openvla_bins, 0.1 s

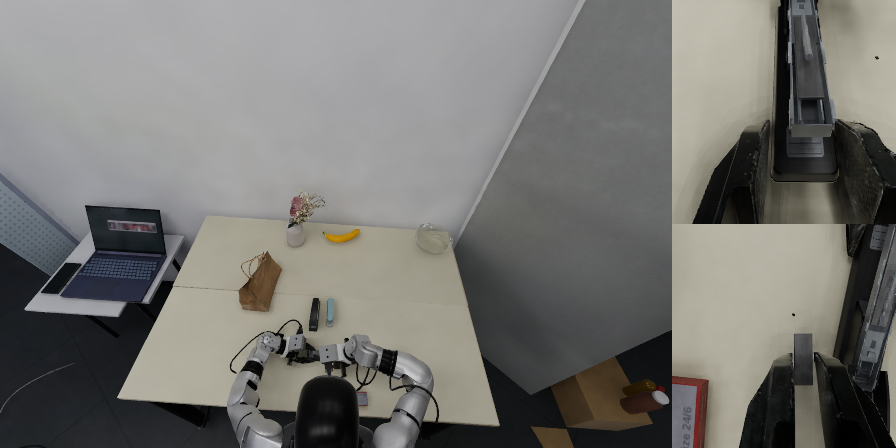R -1 458 936, -41 66 63, -13 -73 67, 8. L -84 456 1003, 85 40 35, -6 73 -68, 32. Camera 1057, 2 -68 -74

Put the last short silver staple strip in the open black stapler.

128 125 131 127 133 130 0 128 128 128 128 128 128 0
